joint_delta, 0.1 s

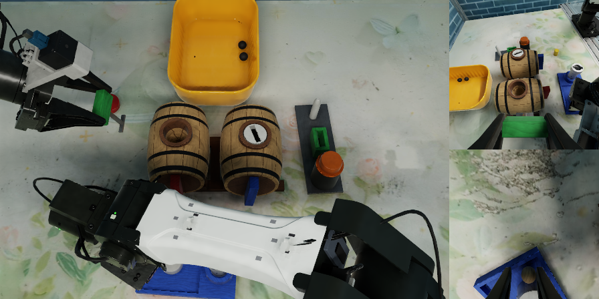R joints 68 131 104 -54 7 9, 202 127 28, 16 10 -98, 84 -53 9, 28. L joints 1 107 94 -81 58 99, 343 169 221, -1 -85 -53, -99 7 -8, 44. Camera 11 4 730, 46 0 -89, 0 -100 0

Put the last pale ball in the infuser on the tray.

R495500483503500495501 L500500500500500500456
